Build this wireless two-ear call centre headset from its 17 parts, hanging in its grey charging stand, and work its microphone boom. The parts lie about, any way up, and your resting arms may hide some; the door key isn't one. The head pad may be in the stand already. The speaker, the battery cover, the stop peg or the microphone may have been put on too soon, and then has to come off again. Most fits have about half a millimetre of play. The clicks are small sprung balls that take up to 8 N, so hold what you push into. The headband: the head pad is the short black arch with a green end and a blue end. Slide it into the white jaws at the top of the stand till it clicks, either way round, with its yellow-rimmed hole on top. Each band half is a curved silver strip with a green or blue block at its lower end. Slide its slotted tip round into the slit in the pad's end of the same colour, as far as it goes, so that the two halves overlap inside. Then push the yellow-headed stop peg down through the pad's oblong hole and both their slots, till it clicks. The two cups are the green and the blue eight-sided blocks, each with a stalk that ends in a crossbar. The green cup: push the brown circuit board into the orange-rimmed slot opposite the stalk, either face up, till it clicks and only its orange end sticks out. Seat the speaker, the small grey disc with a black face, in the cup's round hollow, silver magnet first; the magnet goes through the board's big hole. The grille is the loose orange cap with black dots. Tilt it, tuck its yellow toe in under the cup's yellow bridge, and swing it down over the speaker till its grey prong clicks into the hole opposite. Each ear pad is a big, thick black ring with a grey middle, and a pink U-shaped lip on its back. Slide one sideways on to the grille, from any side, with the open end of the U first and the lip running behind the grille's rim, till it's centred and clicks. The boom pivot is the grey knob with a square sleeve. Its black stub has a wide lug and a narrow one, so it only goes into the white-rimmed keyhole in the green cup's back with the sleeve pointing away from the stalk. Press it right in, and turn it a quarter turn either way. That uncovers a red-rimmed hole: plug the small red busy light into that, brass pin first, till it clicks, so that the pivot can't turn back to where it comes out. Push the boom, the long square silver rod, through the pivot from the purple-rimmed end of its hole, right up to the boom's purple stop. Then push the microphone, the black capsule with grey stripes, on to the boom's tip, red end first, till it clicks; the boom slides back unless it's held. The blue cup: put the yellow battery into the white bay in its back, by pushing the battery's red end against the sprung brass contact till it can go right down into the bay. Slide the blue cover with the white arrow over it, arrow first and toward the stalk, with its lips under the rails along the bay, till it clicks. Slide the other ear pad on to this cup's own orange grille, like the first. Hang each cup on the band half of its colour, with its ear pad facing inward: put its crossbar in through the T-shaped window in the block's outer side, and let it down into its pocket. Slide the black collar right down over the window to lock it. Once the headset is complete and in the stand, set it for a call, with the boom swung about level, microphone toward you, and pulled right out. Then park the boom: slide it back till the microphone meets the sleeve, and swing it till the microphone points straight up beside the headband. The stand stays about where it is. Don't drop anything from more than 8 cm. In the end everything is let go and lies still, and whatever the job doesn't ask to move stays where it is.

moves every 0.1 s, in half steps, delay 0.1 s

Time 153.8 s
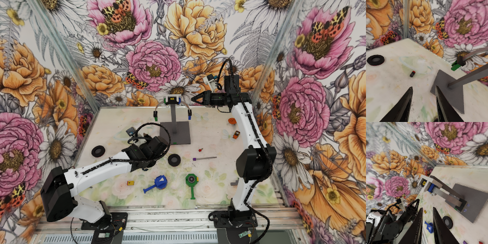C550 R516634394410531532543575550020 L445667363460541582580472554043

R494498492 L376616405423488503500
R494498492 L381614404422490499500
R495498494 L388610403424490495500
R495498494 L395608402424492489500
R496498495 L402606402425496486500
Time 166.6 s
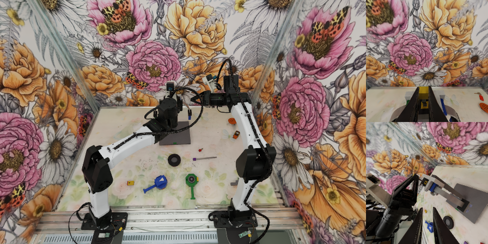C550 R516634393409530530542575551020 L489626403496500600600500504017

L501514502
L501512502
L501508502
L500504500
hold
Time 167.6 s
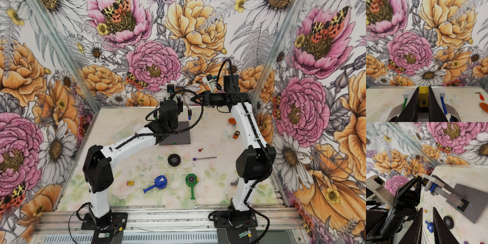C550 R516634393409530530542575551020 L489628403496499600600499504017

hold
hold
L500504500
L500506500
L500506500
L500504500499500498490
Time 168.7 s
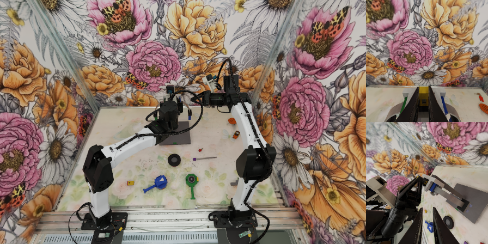C550 R516634393409530530542575551020 L489629403495499600600496505017

L500518500
L501524502494500505490
L501530502492500506490
L501530502492500509490
L504536502492500509490
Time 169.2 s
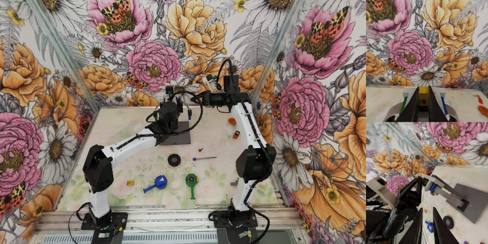C550 R516634393409530530542575551020 L489629403495497600600494505017

L504542502490500510490
L503542503489502512490
L503530503492500509490
L503520503493500508490
L501520502493500508490
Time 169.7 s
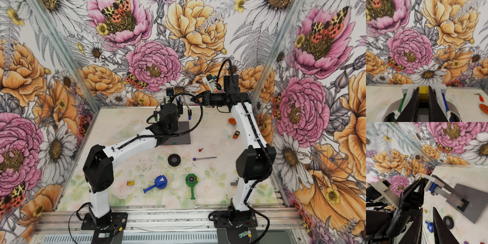C550 R516634393409530530542575551020 L489632403495499600600496505017

L501520502493500508490
L503520503493500508490
L501520502493500508490
L501520502493500508490
L501520502493500508490
L501520502493500508490
L501520502493500508490
L501518502494500505490
L501516502494500505490
L495462491509502492490
L491408479524504478490
L491416482521502481514
L492426483517502483505
L493436485516502485500
L493444488513500487500
L503446487505506493500
L511448486494512499500
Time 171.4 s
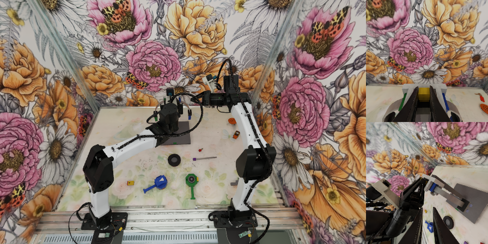C550 R516634393409530530542575551020 L489632403495499600600497505022

L515452483484524503500
L515454480478534502500
L511458476476542499478
L508462475475544497478
L509464472472546497482
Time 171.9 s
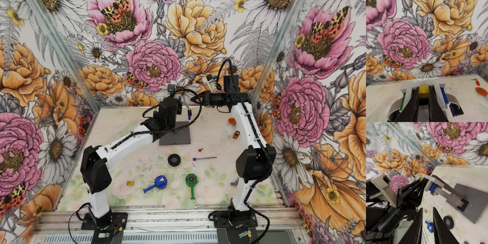C550 R516634393409530530542575551020 L489633403507517598600503493017

L508468468468548502483
L507472464467550506483
L505476462465554508490
L502474465468556508490
L505470468471554508490
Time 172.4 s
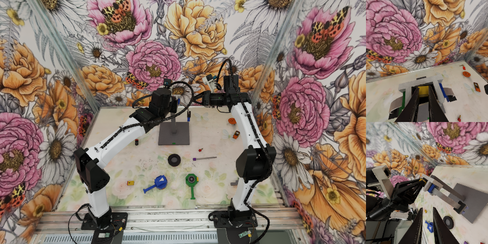C550 R516634393409530530542575551020 L487633401522538590597501475017

L508466475479550506490
L509460480485544504490
L506454488494536499490
L505448496502528496490
L505448496508522494490
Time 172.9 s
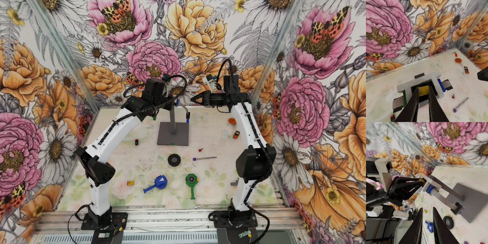C550 R516634393409530530542575551020 L487633401534552578592499461018

L505448496509520492490
L505448496512516493490
L505448496514516491490
L505446496514514491490
L505448496514514491490
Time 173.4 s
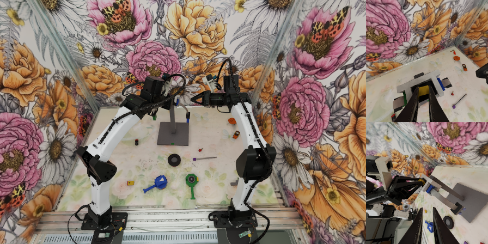C550 R516634393409530530542575551020 L487633401535554577591499459018

L506448498514512491490
L506448498514510491490
L506450498514508491490
L506450498514504491490
L506450498514504491490
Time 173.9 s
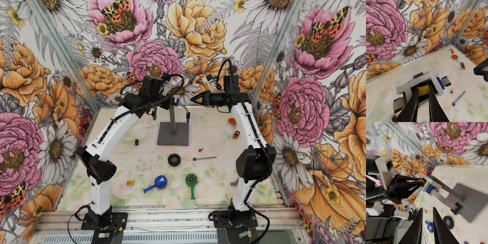C550 R516634393409530530542575551020 L487633401539554574589499454019

L506450498514502491490
L504452499514502491490
L504452499514502491490
L504452499514502491490
L503472497509500495490
L499490496502498499490
L493498501500494500490
L487506503498488501490
L485508504497478503490
L481508505497468503490
